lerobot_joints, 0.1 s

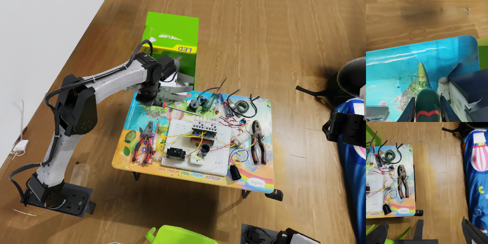R joints -12 77 100 -85 -5 -11, 274 -413 322, 49 0 -87, 1 -100 1, 92. L joints -30 138 120 -73 -17 -115, 428 176 49, 15 26 -95, 99 -12 12, 30. Camera -46 -77 814, 47 10 -88, 21 -98 0
{"right_j1.pos": -12.4, "right_j2.pos": 76.9, "right_j3.pos": 99.6, "right_j4.pos": -84.5, "right_j5.pos": -5.2, "right_j6.pos": -11.4, "right_grip.pos": 100, "left_j1.pos": -30.5, "left_j2.pos": 138.4, "left_j3.pos": 120.3, "left_j4.pos": -72.7, "left_j5.pos": -16.8, "left_j6.pos": -114.5, "left_grip.pos": 33}

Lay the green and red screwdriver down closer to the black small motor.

{"right_j1.pos": -12.4, "right_j2.pos": 76.9, "right_j3.pos": 99.6, "right_j4.pos": -84.5, "right_j5.pos": -5.2, "right_j6.pos": -11.4, "right_grip.pos": 100, "left_j1.pos": -31.6, "left_j2.pos": 140.9, "left_j3.pos": 120.1, "left_j4.pos": -71.6, "left_j5.pos": -17.5, "left_j6.pos": -116.3, "left_grip.pos": 0}
